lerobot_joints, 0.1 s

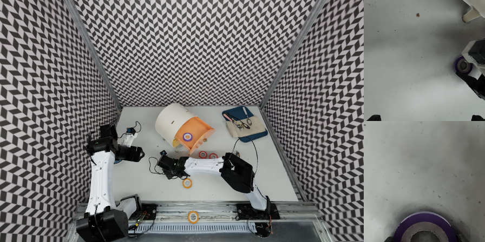R joints 68 124 87 -28 14 28, 219 145 14, 36 28 -89, 61 -79 0, 52. L joints 16 64 67 -76 22 24, 223 302 204, 35 -29 -89, -24 -95 22, 74. Camera -115 65 882, 63 1 -78, 0 -100 -1
{"right_j1.pos": 68.4, "right_j2.pos": 124.1, "right_j3.pos": 86.8, "right_j4.pos": -28.0, "right_j5.pos": 13.6, "right_j6.pos": 27.6, "right_grip.pos": 58, "left_j1.pos": 15.7, "left_j2.pos": 64.1, "left_j3.pos": 67.3, "left_j4.pos": -76.3, "left_j5.pos": 22.3, "left_j6.pos": 24.3, "left_grip.pos": 83}

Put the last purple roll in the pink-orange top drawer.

{"right_j1.pos": 68.5, "right_j2.pos": 123.7, "right_j3.pos": 87.7, "right_j4.pos": -30.0, "right_j5.pos": 14.0, "right_j6.pos": 27.5, "right_grip.pos": 49, "left_j1.pos": 15.7, "left_j2.pos": 64.1, "left_j3.pos": 67.3, "left_j4.pos": -76.3, "left_j5.pos": 22.3, "left_j6.pos": 24.3, "left_grip.pos": 83}
